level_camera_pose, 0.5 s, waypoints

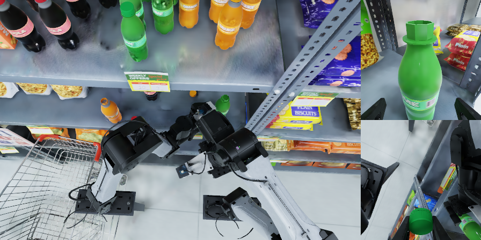R 84 709 153, -16 98 8, -39 -14 91, 28. L 134 827 366, 79 15 60, 61 1 -80, 86. Camera 910, 0 93 37, 100 0 0
R521677288484598508461486591028 L533707341579515560561501420086

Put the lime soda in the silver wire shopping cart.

R521677288484598508461486591016 L539708346579508561561501421086
